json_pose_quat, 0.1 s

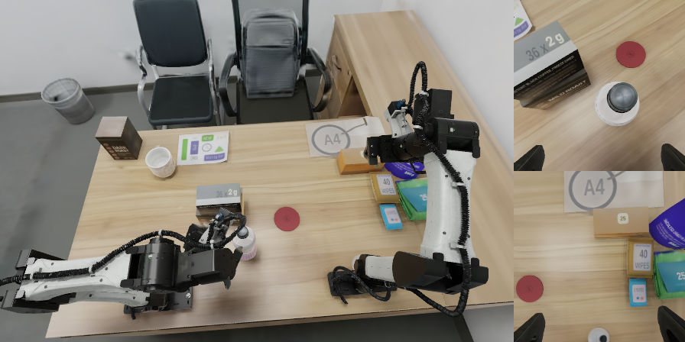R 274 -353 317, 47 1 -88, 0 -100 -2, 94. L 93 87 243, 55 -35 -75, -56 -83 -2, 93. Camera -110 4 919, 51 -2 -86, -8 -100 -2
{"right": {"position": [0.274, -0.353, 0.317], "rotation": [0.009, -0.971, 0.004, -0.240], "gripper": 0.094}, "left": {"position": [0.093, 0.087, 0.243], "rotation": [0.092, 0.895, -0.277, 0.338], "gripper": 0.093}}

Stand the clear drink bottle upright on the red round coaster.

{"left": {"position": [0.085, 0.080, 0.232], "rotation": [0.119, 0.880, -0.321, 0.331], "gripper": 0.094}}
